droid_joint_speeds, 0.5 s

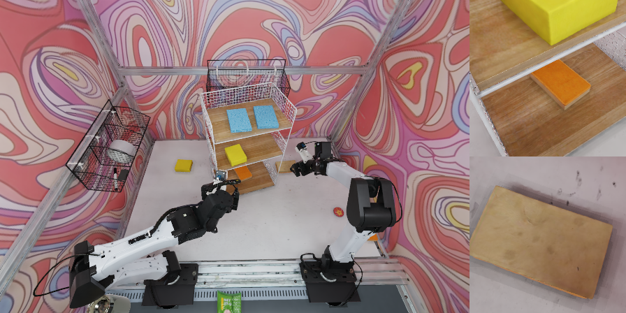R joints -2 102 66 -17 -15 -22, 451 -274 102, 59 24 -77, 41 -91 3, 91. L joints -61 58 47 -22 -41 -23, 242 92 252, 88 -24 -42, -26 -96 0, 90. Camera -132 57 884, 64 -1 -77, -1 -100 0

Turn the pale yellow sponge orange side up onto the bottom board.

[-0.01, 0.06, 0.07, -0.02, -0.01, -0.02, 0.00, 0.02, -0.05, -0.04, 0.00, 0.04, 0.03, 0.01]
